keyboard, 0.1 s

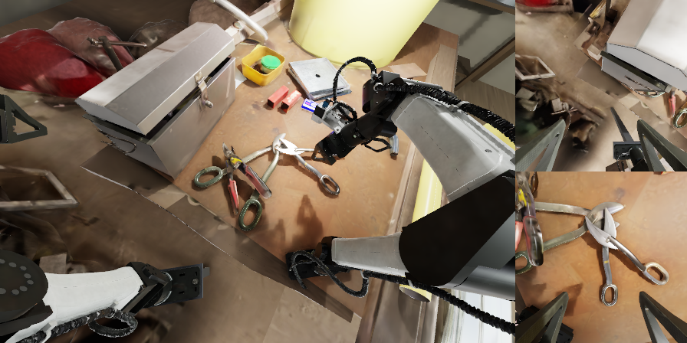R 245 418 302, -22 95 23, 75 2 67, 94. L -402 270 195, -4 89 46, 99 -1 11, 94. Camera 574, 9 89 46, 100 -10 0

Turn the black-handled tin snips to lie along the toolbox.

R> f12 w5 q3
